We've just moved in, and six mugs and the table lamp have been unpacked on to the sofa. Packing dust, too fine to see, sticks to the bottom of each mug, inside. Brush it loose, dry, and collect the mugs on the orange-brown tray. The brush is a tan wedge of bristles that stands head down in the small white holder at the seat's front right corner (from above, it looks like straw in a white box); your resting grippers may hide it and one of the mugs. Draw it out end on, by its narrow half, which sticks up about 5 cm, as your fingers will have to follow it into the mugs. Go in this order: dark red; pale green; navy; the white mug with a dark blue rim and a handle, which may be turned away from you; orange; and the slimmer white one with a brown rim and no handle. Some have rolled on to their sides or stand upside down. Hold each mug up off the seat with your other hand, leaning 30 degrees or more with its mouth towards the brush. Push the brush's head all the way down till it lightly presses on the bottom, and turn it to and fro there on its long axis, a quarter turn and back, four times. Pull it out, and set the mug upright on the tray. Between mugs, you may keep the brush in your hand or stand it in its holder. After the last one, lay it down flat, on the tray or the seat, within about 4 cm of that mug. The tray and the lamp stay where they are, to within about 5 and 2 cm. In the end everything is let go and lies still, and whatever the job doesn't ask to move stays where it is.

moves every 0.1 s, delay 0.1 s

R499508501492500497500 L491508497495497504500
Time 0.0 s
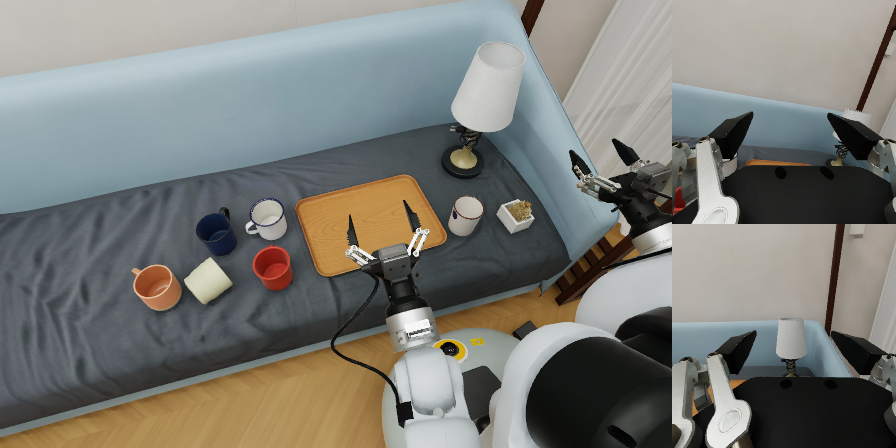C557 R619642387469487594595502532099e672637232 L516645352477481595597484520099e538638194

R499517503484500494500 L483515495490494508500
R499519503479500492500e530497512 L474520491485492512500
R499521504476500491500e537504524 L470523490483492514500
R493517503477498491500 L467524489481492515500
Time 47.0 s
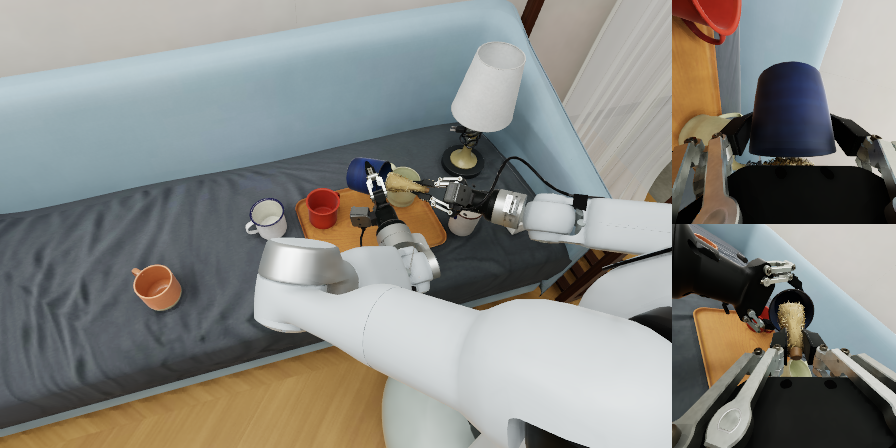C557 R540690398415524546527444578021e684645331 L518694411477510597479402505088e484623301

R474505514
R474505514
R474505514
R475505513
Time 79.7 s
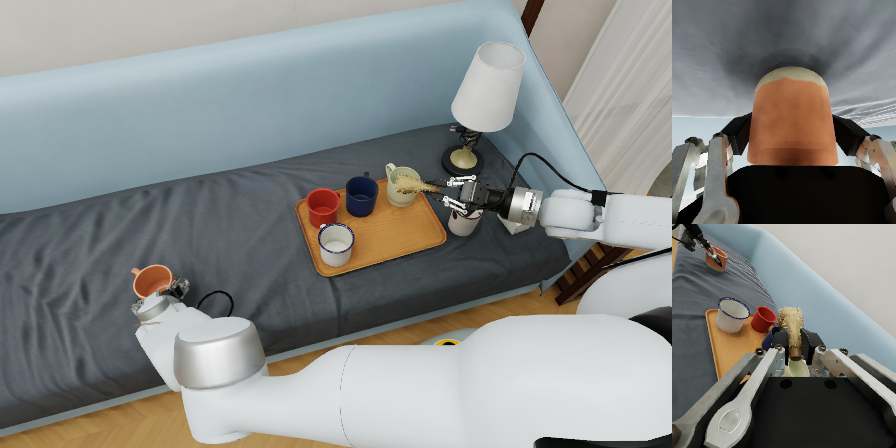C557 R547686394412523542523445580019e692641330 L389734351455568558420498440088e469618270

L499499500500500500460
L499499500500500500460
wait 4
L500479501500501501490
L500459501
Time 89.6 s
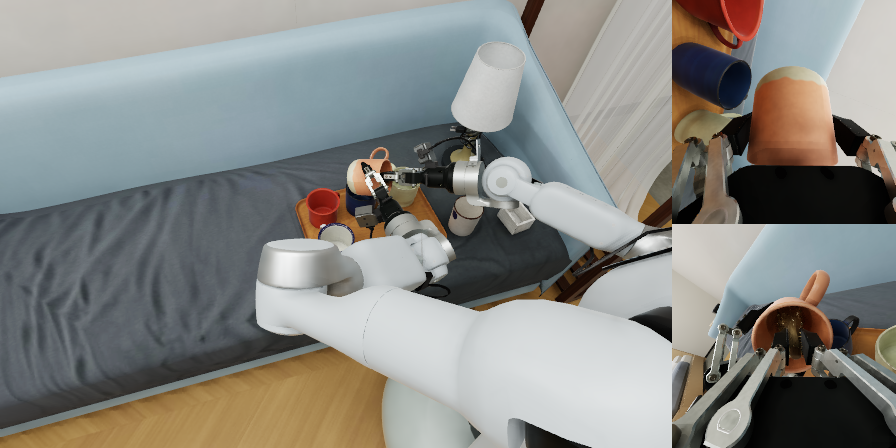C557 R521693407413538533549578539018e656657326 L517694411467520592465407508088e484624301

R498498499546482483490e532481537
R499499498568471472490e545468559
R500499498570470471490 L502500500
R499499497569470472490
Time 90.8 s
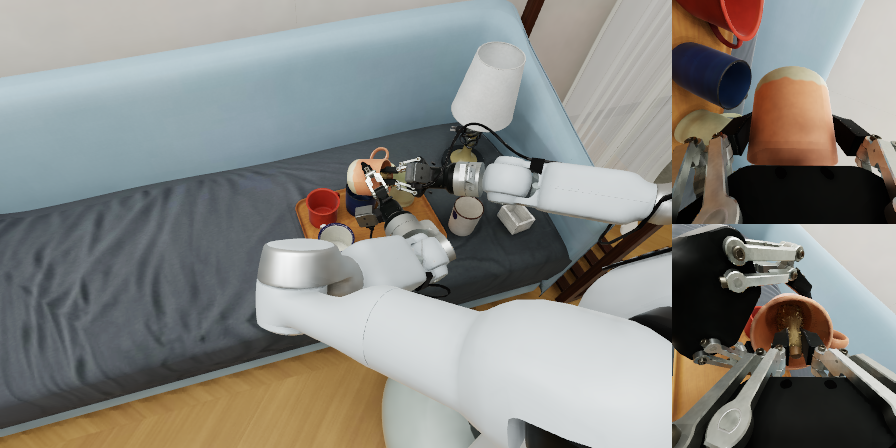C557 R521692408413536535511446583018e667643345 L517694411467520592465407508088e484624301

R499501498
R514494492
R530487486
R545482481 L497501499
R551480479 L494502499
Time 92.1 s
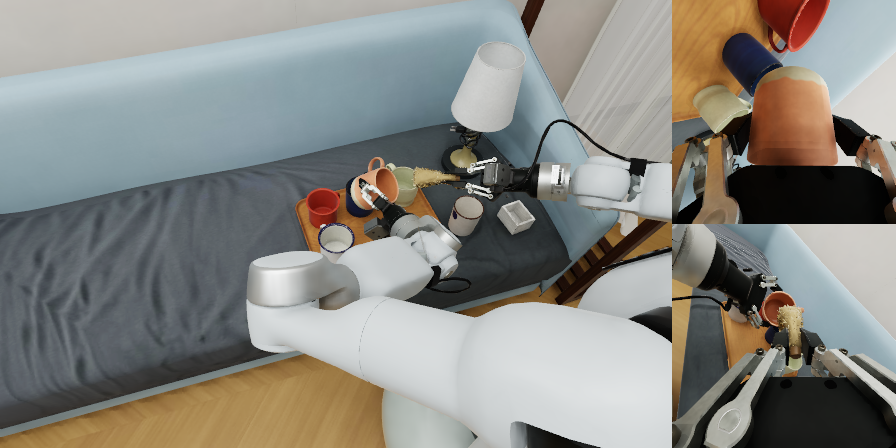C557 R558677394413536534510446583018e703629333 L521702403468542585421438501088e482626294

L512522477495480463490
L512523477495479464490
L511528480495479468490
L508535483495480473490
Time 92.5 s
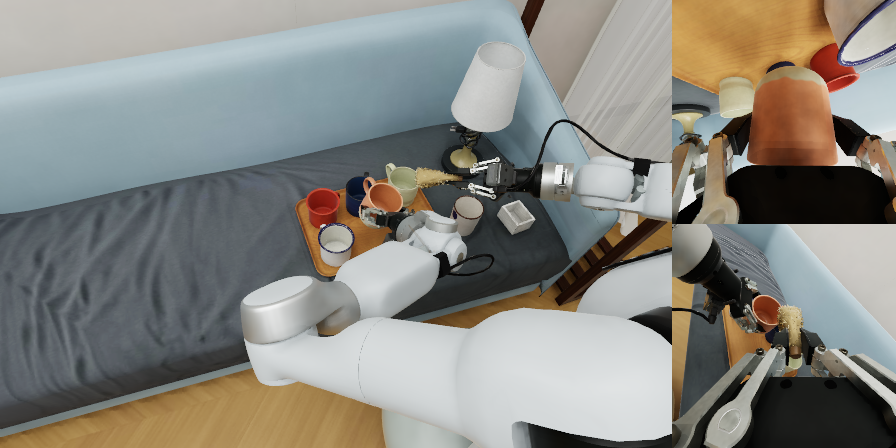C557 R558677393413536534510446583018e703629332 L525711394472563572404483477088e483632287

L506541490497488484490
L503543496499496494490
L501538496
L501531496e512513499
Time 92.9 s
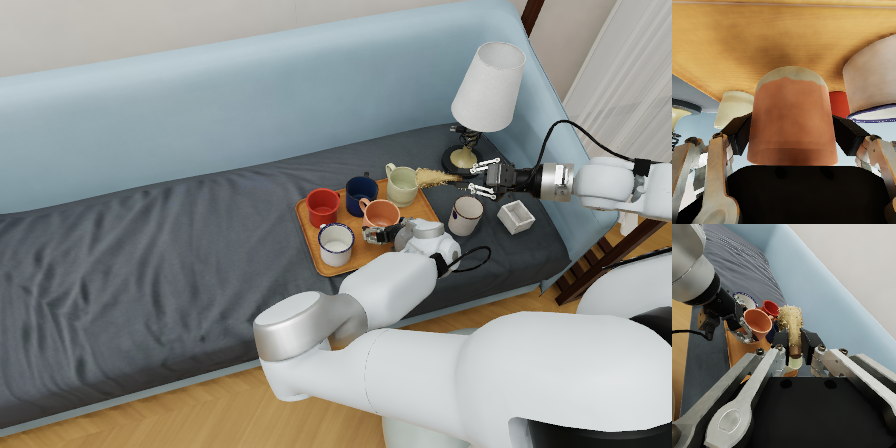C557 R558677393413536534511446583018e703629332 L526725393473568569405496468088e486637284

L502520497e509510499
L502514497
L502507499499499499514
L503503500499499499511
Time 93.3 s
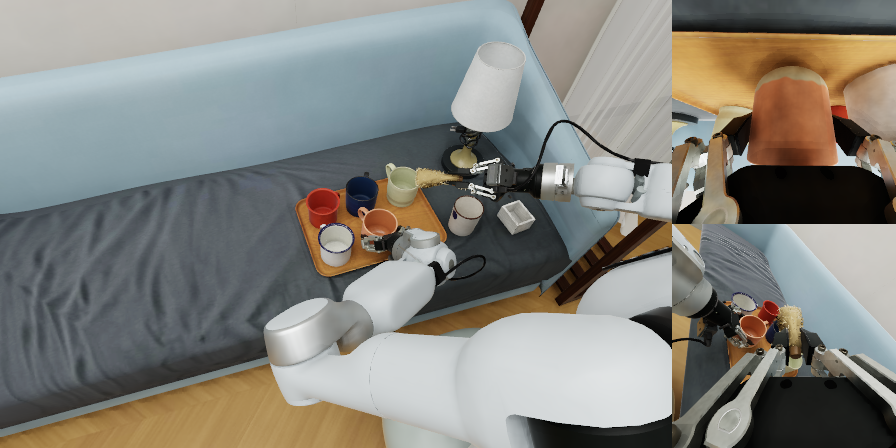C557 R558677393413536534511446583018e704629332 L525731392473568568406495468088e489640283

L503501499499500499510
L503503497
L503503497
L503503497
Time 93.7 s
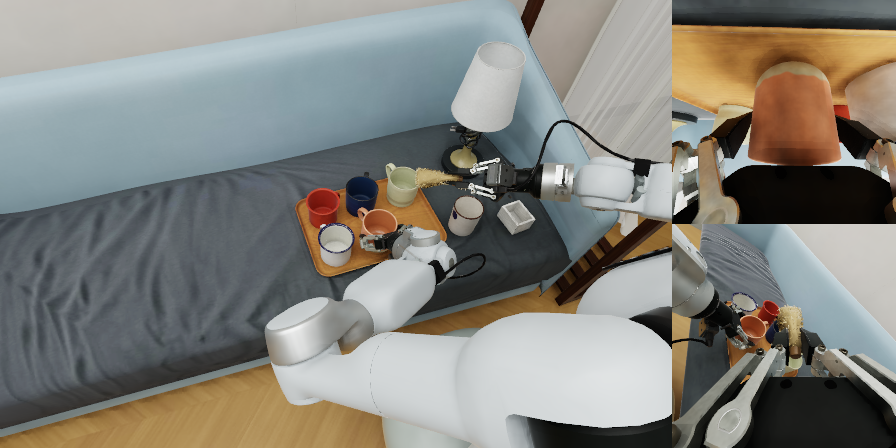C557 R558677393413536534511446583018e704629332 L526730393473568568406495467097e489640284

L503502498
L502502498
hold
hold
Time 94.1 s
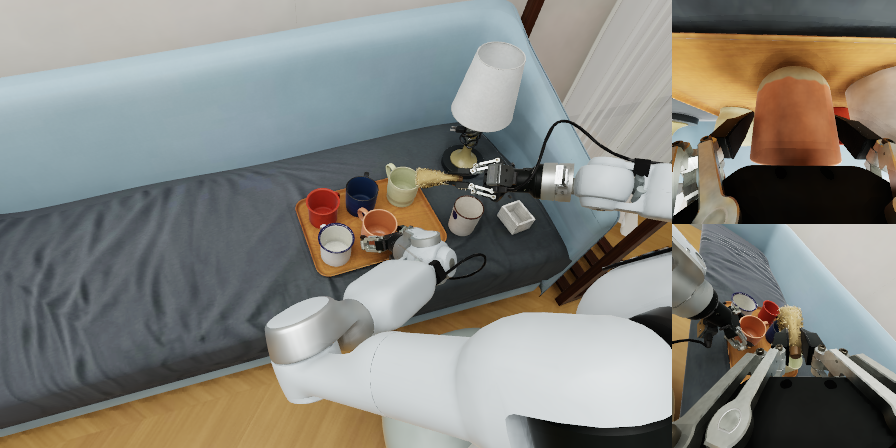C557 R558677393413536534511446583018e704628332 L526731392474569568406495468097e489640284

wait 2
R504491510 L505486487
R508481521 L510472473
R509476527 L523460465500505499500
R508479525 L533455464499509498500
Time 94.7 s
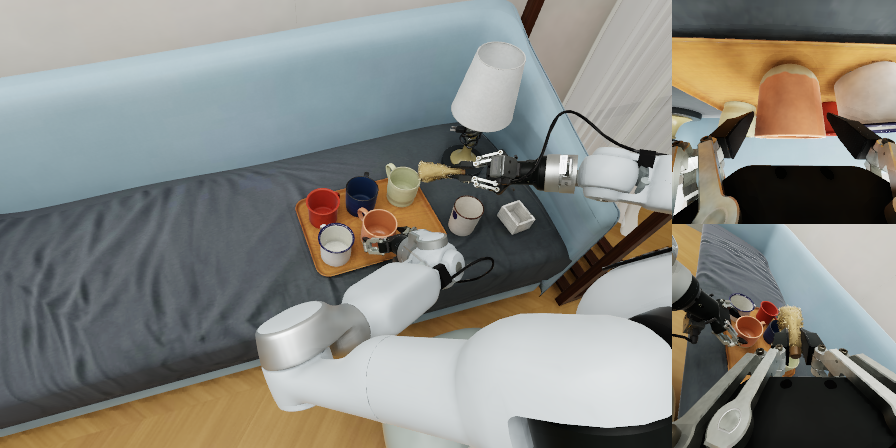C557 R560672399413536534511446584018e704627334 L529722384474569568405495469097e485637281

R505489514 L550463483498517497500
R502496507 L564474504498524497500
L568486515500527497500e504498516
L568495515501529497500e507500518
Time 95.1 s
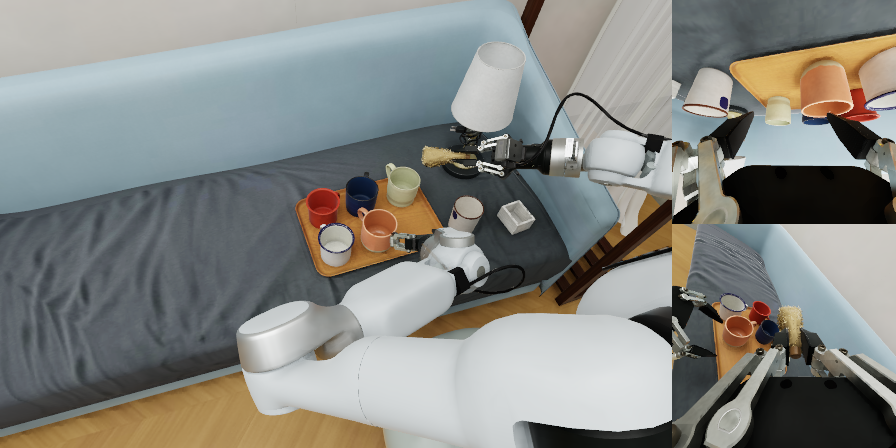C557 R561669402413536534511446583018e705625335 L553711382499571571400499499097e482633282

L561508513501527498500
L553514514502524499500
L541519510502519499500
L529521508502514500500
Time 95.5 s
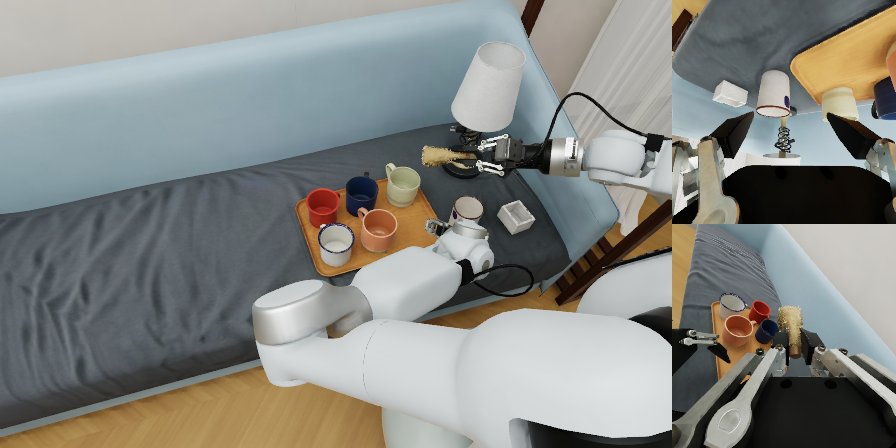C557 R561669403413536534511446583018e705625335 L577714387527568568406503535097e485634289

L511515505501506501500
L502506502
L498501501
hold
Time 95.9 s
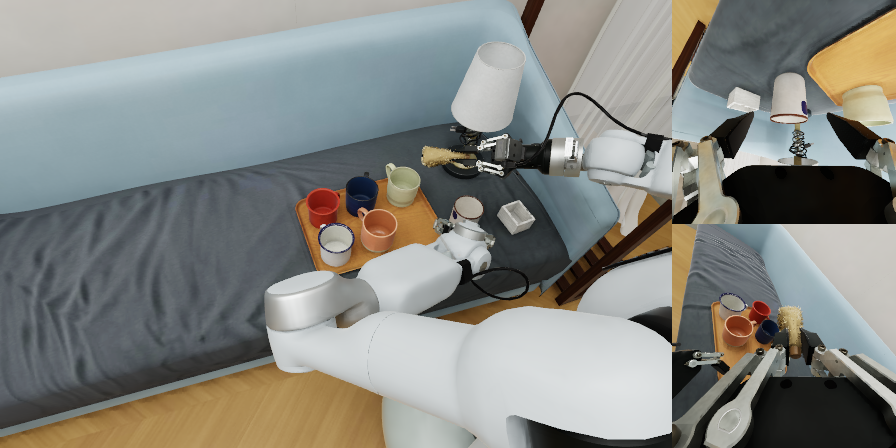C557 R561669402413536534511446583018e705625335 L580718388530568567408502540097e489635293

hold
L503506511
L507511521
L510518530
L510523533
L509526531
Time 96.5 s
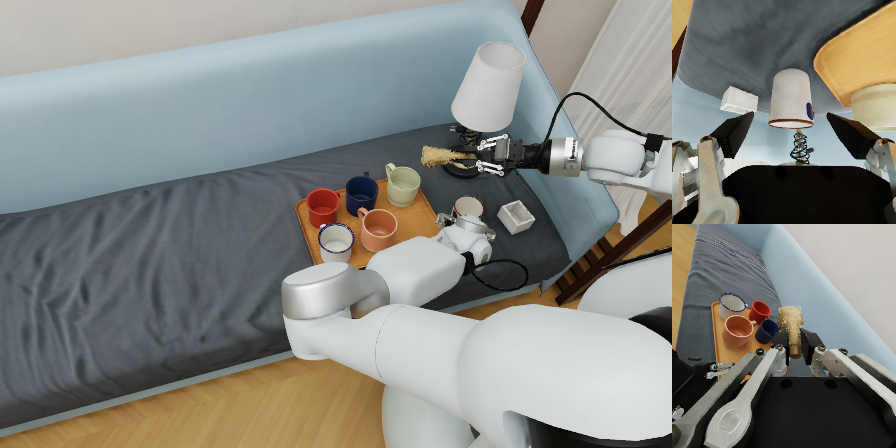C557 R561669402413536534511446583018e705625335 L584724397531568567408502540097e495637299

L508526528
L505522521
L503519515
L501512506500500501460
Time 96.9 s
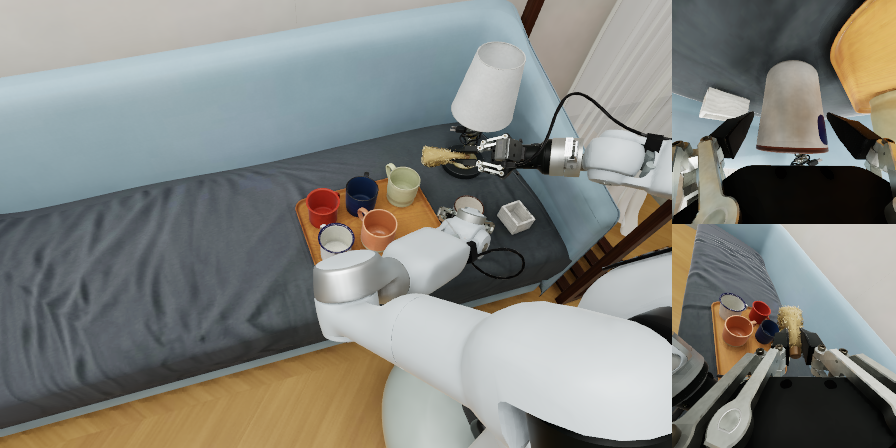C557 R561669402413536534511446583018e705625335 L587732407530568567408502540097e503640304

L499506501500500501460
L499502498500500500460
L500502499500500500460
L500502499500500500460
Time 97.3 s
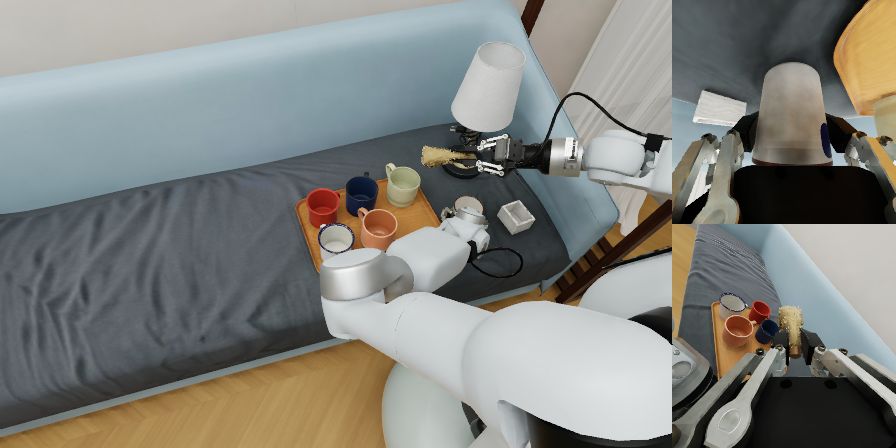C557 R561669402413536534511446583018e705625335 L587733407530568567408501540075e505641305

L499502499500500500460
L499502498
L500501498
L500501499
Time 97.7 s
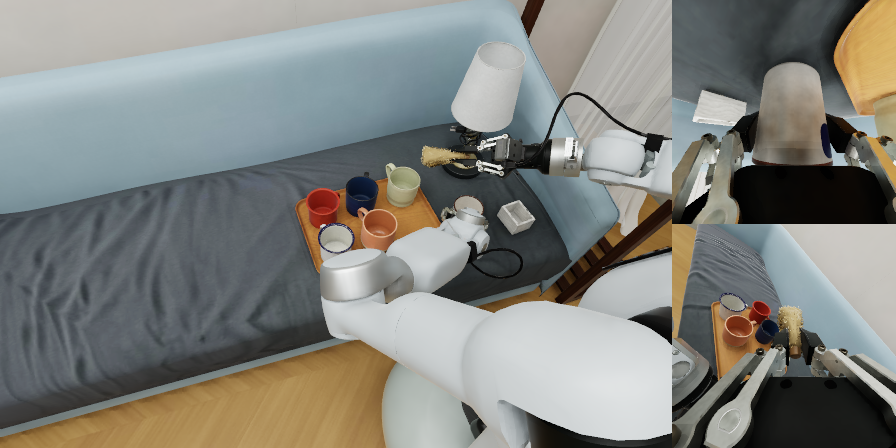C557 R561669402413536534511446583018e705625335 L587733407530567568408501540075e504640305

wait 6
L500480499
L500459499500500501490
L483443507508501509490
L468436515516503516490
L450451512518503523490
